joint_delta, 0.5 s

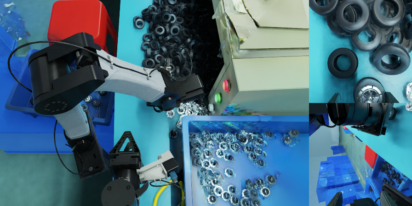R joints 71 74 31 23 1 86, 135 140 178, 33 88 -33, -5 -34 -94, 47. L joints -4 96 47 -32 -29 -68, 289 293 24, 15 47 -87, 92 -39 -5, 52. Camera 142 -8 744, 14 36 -92, 93 -37 0

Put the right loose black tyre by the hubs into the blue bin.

R500500500500500500501 L598537587424689585501
